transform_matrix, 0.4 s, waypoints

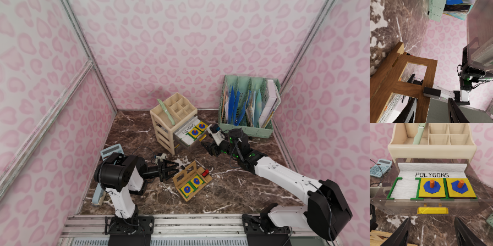R 330 -51 218, 63 66 -41, 73 -69 1, 63. L 234 106 109, 20 -98 -6, 29 1 96, 44. Camera -117 55 887, 64 1 -77, 0 -100 -1
right matrix: 0.274 0.727 0.630 0.330 0.300 -0.687 0.662 -0.051 0.914 0.008 -0.406 0.218; gripper: 0.063
left matrix: 0.936 0.288 0.202 0.234 0.209 0.005 -0.978 0.106 -0.283 0.958 -0.056 0.109; gripper: 0.044

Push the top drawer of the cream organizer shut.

right matrix: 0.275 0.721 0.636 0.363 0.294 -0.693 0.658 -0.017 0.915 0.006 -0.402 0.214; gripper: 0.064
left matrix: 0.935 0.292 0.200 0.233 0.207 0.008 -0.978 0.106 -0.287 0.956 -0.053 0.109
